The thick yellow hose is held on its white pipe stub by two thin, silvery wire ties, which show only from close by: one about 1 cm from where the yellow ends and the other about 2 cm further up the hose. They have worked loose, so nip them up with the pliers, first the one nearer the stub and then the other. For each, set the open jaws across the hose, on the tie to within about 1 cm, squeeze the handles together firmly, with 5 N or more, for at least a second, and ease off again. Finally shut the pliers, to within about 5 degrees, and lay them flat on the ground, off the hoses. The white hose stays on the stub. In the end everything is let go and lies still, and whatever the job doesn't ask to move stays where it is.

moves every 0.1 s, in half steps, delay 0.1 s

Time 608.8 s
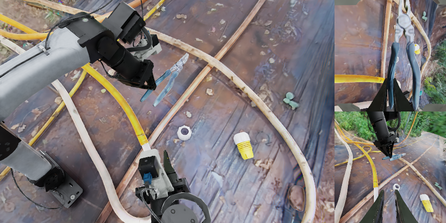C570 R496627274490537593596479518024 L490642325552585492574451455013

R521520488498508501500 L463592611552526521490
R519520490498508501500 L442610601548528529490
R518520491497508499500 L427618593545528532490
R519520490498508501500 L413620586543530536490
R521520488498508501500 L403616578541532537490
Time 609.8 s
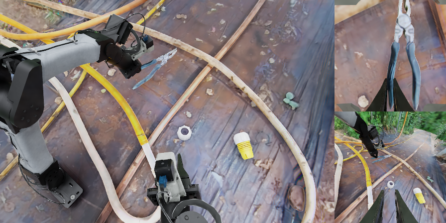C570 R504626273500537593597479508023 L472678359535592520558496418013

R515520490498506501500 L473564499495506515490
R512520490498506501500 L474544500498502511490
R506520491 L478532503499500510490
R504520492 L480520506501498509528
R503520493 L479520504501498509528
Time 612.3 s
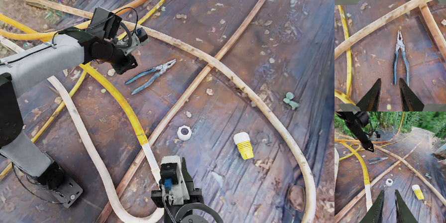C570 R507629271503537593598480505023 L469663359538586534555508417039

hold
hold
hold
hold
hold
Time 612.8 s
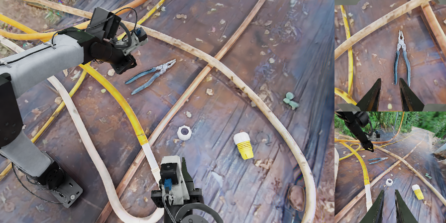C570 R507629271503537593598480505023 L469663359537586534556509417039

hold
hold
hold
hold
hold
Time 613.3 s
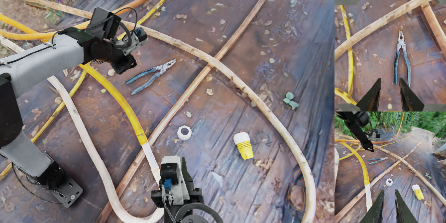C570 R507629271503537593598480505023 L469663359537586535556509417039

hold
hold
hold
hold
hold
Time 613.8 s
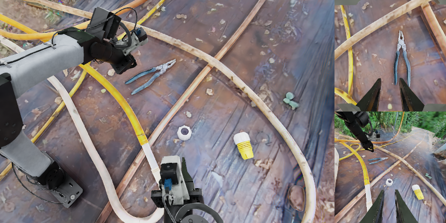C570 R507629271503537593598480505023 L469663359537586535556509417039

done
